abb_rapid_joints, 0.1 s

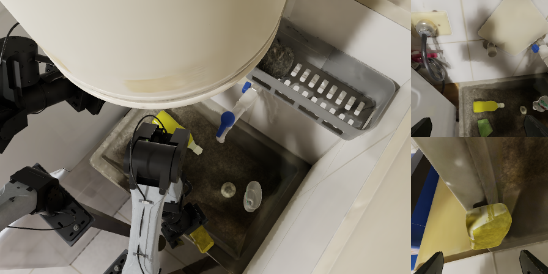R joints 31 147 37 7 22 -43, 173 -125 54, 2 -44 -90, 97 -20 12, 77. L joints 18 45 42 -33 16 11, 274 195 483, 83 -2 -55, -2 -100 -1, 92. Camera 143 -201 1124, 24 21 -95, 66 -75 0
T_ROB_R: MoveAbsJ [31.1,146.6,37.0,6.6,22.5,-43.4], vmax, fine, tool0;
T_ROB_R: g_MoveTo 77.1;
T_ROB_L: MoveAbsJ [18.0,44.8,42.4,-32.6,15.9,11.3], vmax, fine, tool0;
T_ROB_L: g_MoveTo 92.2;

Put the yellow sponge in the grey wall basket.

T_ROB_R: MoveAbsJ [28.6,146.4,43.2,-2.8,19.6,-47.4], vmax, fine, tool0;
T_ROB_R: g_MoveTo 75.7;
